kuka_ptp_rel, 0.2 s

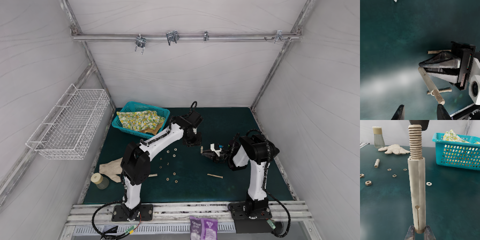R joints 9 123 30 76 -71 -20, 304 -89 58, 15 98 -10, 99 -15 7, 10. L joints -44 111 100 -58 11 -39, 304 -37 161, 12 -39 -91, -13 -92 37, 34. Camera -126 68 882, 65 -2 -76, -2 -100 1

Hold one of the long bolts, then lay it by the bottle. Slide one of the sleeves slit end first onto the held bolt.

R: GRIP(0.0)
L: PTP_REL {A1 -0.79, A2 1.47, A3 2.16, A4 -0.73, A5 -0.21, A6 -0.62}
L: GRIP(33.5)
